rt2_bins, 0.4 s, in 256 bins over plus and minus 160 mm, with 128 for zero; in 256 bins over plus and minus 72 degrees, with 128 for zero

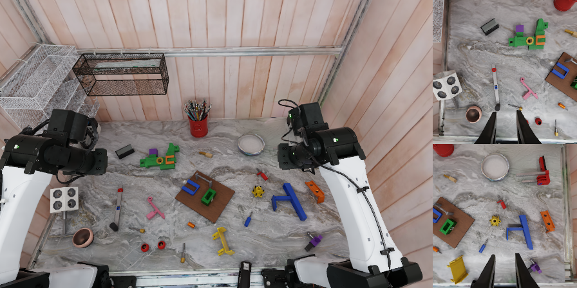R 273 -275 303, 49 1 -87, 0 -100 -1, 20. L 270 276 303, 49 1 -87, 1 -100 -1, 21. Camera -115 -55 858, 63 -1 -77, -3 -100 -1

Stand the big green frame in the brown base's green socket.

0 116 153 113 129 113 161 208 166 106 104 157 143 99 123
